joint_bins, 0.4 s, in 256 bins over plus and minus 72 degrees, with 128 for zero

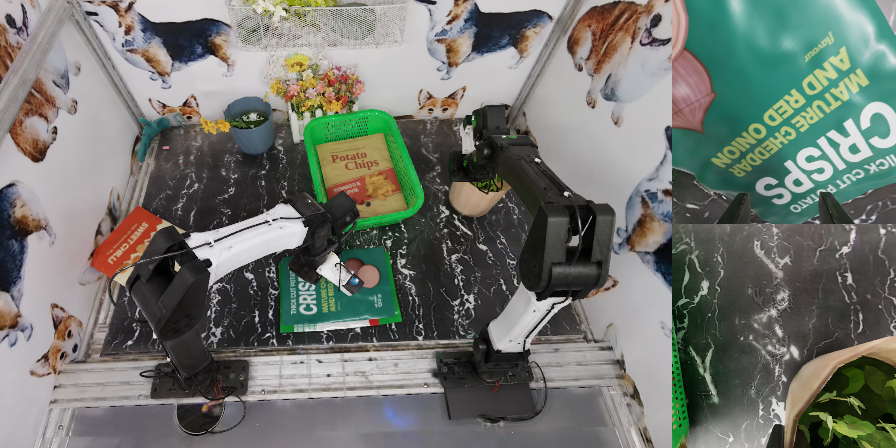R joints -3 101 80 -39 0 2, 441 -310 136, 50 -1 -87, -4 -100 -1, 7. L joints -50 102 76 -63 1 78, 205 51 87, 0 -2 -100, -79 62 -2, 40. Camera -133 23 868, 51 -2 -86, -4 -100 0

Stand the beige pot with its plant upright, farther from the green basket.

122 93 95 124 128 128 0 159 112 111 129 129 136 109
